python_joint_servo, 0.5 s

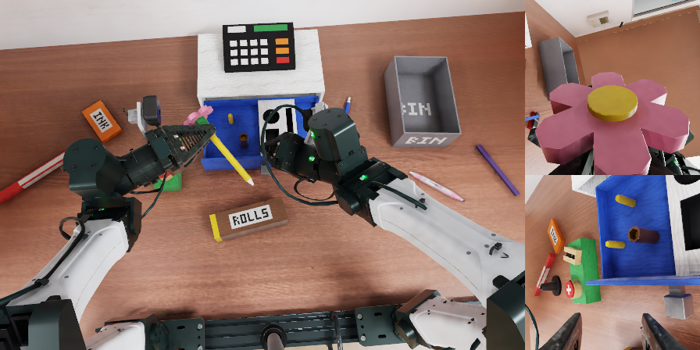R joints 27 86 47 0 -19 56, 337 -6 154, 49 62 -61, -9 -66 -74, 36. L joints 1 83 31 52 64 -75, 336 107 257, 46 -89 0, -23 -11 97, 18. Camera 72 30 786, 32 -2 -95, -7 -100 0
right.servo_j([0.479, 1.509, 0.819, 0.002, -0.324, 0.975])
right.gripper.move(0.036)
left.servo_j([0.018, 1.442, 0.538, 0.906, 1.123, -1.305])
left.gripper.move(0.018)

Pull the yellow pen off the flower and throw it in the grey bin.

right.servo_j([0.146, 1.391, 0.654, 0.313, -1.161, 1.237])
right.gripper.move(0.035)
left.servo_j([-0.243, 1.652, 0.708, 0.948, 1.096, -1.568])
left.gripper.move(0.000)
